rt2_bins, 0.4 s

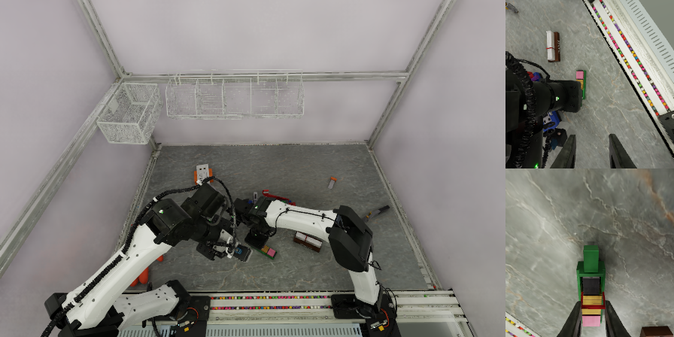R 204 37 53, 2 2 -100, 87 -50 1, 23. L 117 114 251, 3 -51 -86, -84 46 -30, 31. Camera -118 54 881, 63 0 -78, -1 -100 -1

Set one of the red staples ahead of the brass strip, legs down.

0 128 128 128 128 128 128 200 128 128 128 128 128 128 165
